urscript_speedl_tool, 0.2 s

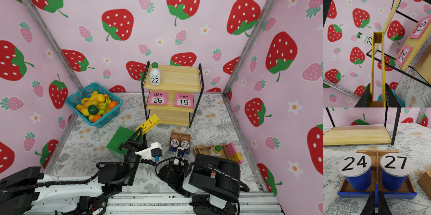R 97 763 289, 16 27 95, 99 0 -16, 4. L -85 494 278, 24 -18 95, 43 90 6, 17. Camera 791, 0 77 63, 100 0 0

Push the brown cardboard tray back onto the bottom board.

speedl(in_tool([0.056, 0.016, -0.020, -0.04, -0.08, -0.17]), a=5) # right
rq_move(255) # right
speedl(in_tool([0.000, 0.000, 0.000, 0.00, 0.00, 0.00]), a=5) # left
rq_move(255) # left
